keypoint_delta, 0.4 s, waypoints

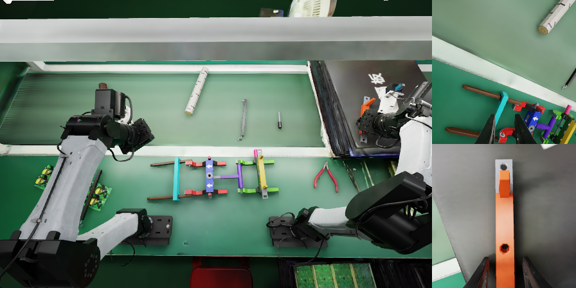R 487 588 312, 16 88 45, 94 0 -34, 39. L -232 595 266, 19 93 32, 85 -32 43, 23. Camera 773, -1 92 38, 100 2 0

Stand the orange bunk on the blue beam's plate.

R501498500503498500495498504 L500500500504498502496501498
